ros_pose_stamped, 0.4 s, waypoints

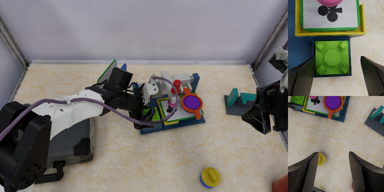R 267 -273 320, 71 32 -63, 42 -91 1, 51. L 400 -34 87, 12 -82 -57, -98 -19 7, 77. Camera 8 5 719, 61 -2 -79, -1 -100 2
right_pose: {position: {x: 0.2674, y: -0.2725, z: 0.3195}, orientation: {x: -0.880, y: -0.196, z: -0.424, w: 0.086}}
right_gripper: {position: 0.0507}
left_pose: {position: {x: 0.3996, y: -0.0341, z: 0.0870}, orientation: {x: 0.691, y: -0.553, z: 0.339, w: 0.319}}
left_gripper: {position: 0.0767}

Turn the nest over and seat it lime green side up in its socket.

right_pose: {position: {x: 0.2676, y: -0.2725, z: 0.3197}, orientation: {x: -0.880, y: -0.196, z: -0.424, w: 0.086}}
right_gripper: {position: 0.0501}
left_pose: {position: {x: 0.4015, y: -0.0111, z: 0.1217}, orientation: {x: 0.720, y: -0.529, z: 0.346, w: 0.287}}
left_gripper: {position: 0.0731}
